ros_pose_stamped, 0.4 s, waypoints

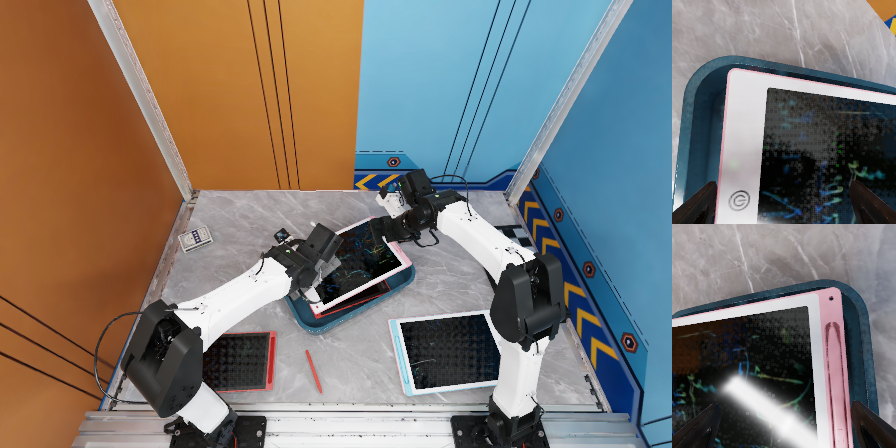R 429 -67 157, 28 48 -83, 41 -84 -35, 95. L 334 113 145, 56 -1 -83, 51 -79 35, 95. Camera -126 54 875, 64 0 -77, 0 -100 0
right_pose: {position: {x: 0.4289, y: -0.0672, z: 0.1573}, orientation: {x: -0.941, y: -0.175, z: -0.187, w: 0.219}}
right_gripper: {position: 0.0946}
left_pose: {position: {x: 0.3336, y: 0.1133, z: 0.1452}, orientation: {x: 0.904, y: 0.312, z: 0.275, w: 0.100}}
left_gripper: {position: 0.0946}

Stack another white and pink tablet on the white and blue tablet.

right_pose: {position: {x: 0.3780, y: -0.1098, z: 0.1596}, orientation: {x: -0.946, y: -0.141, z: -0.181, w: 0.228}}
right_gripper: {position: 0.0942}
left_pose: {position: {x: 0.3066, y: 0.0579, z: 0.1581}, orientation: {x: 0.908, y: 0.288, z: 0.271, w: 0.138}}
left_gripper: {position: 0.0938}
